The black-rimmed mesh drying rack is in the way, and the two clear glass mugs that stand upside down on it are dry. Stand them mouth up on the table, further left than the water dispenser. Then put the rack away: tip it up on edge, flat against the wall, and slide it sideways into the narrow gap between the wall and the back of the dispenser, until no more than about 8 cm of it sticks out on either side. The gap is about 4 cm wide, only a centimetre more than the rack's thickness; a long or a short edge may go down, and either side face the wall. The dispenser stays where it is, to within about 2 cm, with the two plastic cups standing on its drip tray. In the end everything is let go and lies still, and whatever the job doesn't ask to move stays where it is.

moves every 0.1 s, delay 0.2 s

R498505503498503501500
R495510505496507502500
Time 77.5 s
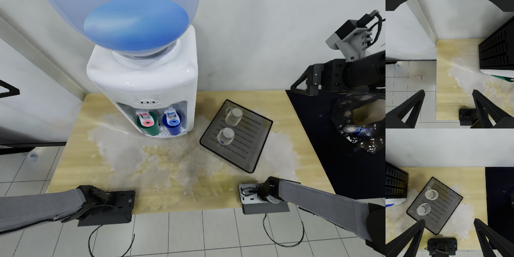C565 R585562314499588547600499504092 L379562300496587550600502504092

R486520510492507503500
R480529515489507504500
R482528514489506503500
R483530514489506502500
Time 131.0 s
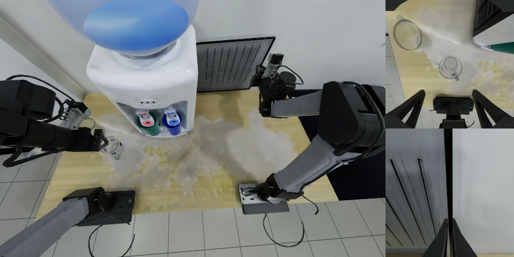C565 R580593378496500600600494504008 L416604280496598519600502506091

R484505496499510498493
R478507496500509499493
R474509495500509499493
R485509496500509499493
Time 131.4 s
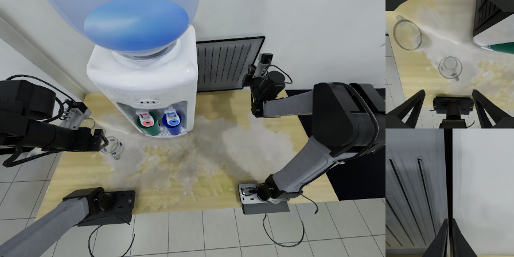C565 R570593378496500600600494504008 L416604280496598519600502506091

R484512497500509500493
R480515498500507501493
R479517499500507501493
R474520500499506502493
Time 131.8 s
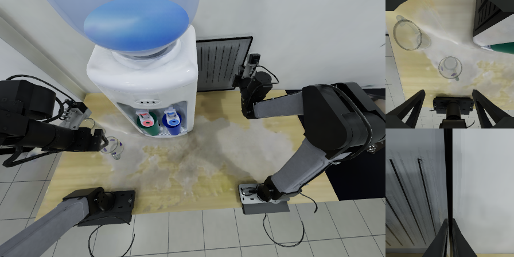C565 R558593377497500600600494503008 L416604280496598519600502506091

R470521501499505502493
R472520502500505503493
R470521501500504503493
R468522501500504503493
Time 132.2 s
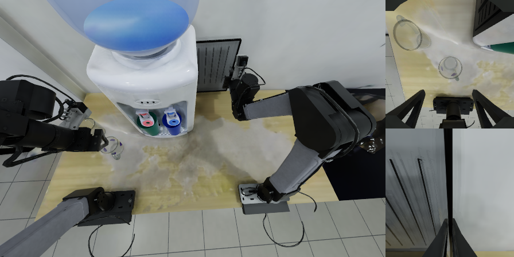C565 R547595376497501600600495503008 L416604280496598519600502506091

R470521501500503502493
R467520501500502502493
R466520500500502502493
R471519501
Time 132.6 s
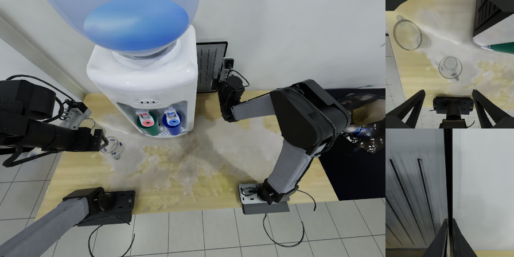C565 R534598375496501600600497504008 L416604280496598519600502506091

R471520500500501502493
R473521500
R478521500499501501493
R482521500
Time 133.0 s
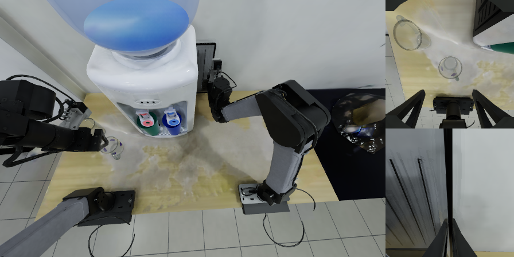C565 R523599375494500600600499506008 L416604280496598519600502506091

R490520500
R497519501
R501520501
R501520501
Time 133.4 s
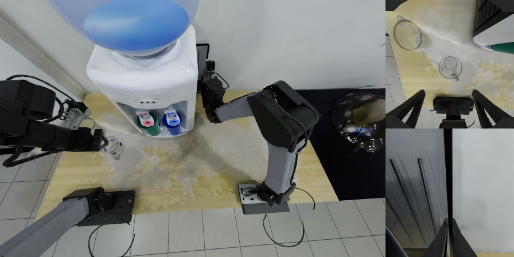C565 R517600375493499600600500507008 L416604280496598519600502506091

R501520501
R500520501
R500517501499500499527
R500509500500500500527
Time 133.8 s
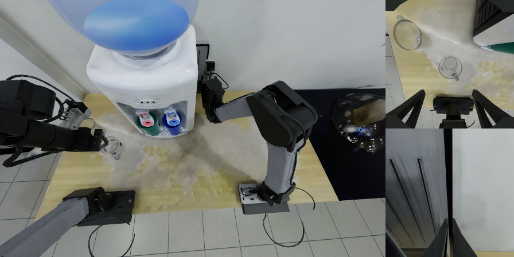C565 R517601375495500600600500505008 L416604280496598519600502506091

R499505500500500498519
R500517499495500494500
R500522499493500492500
R500523499493500492500
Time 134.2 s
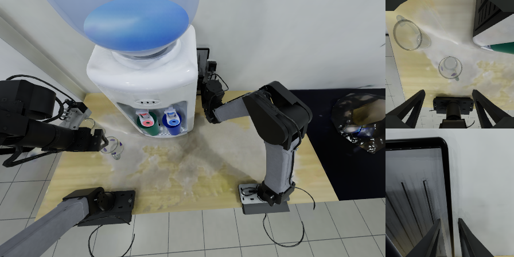C565 R517599375495494600600507505033 L416604280496598519600502506091

R502519491494501493500
R504514483496502495500
R505515470495502496500
R506511461495501497500
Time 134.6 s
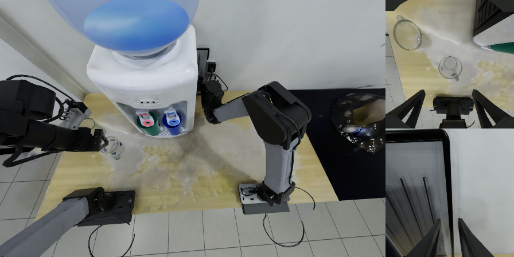C565 R517601375496496600600505505033 L416604280496598519600502506091

R509503457494501497500
R511490457494501498500
R512483464496501500500
R518472459495501501500
